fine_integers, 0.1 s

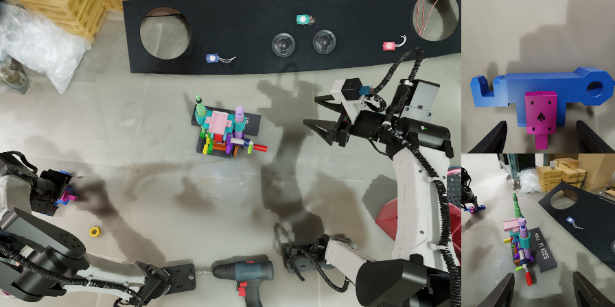R 329 -213 295, 57 75 -34, 79 -61 -1, 61. L 286 507 43, 7 16 -98, 91 -42 0, 72. Camera 87 17 829, 30 -5 -95, -15 -99 0
32931,-21275,29485,-20014,-9696,-13880,6084,28629,50678,4294,-25577,-16314,-2322,7166

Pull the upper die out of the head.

32915,-21266,29512,-20010,-9704,-13889,6198,28769,51022,2997,-25625,-16332,-2366,7244
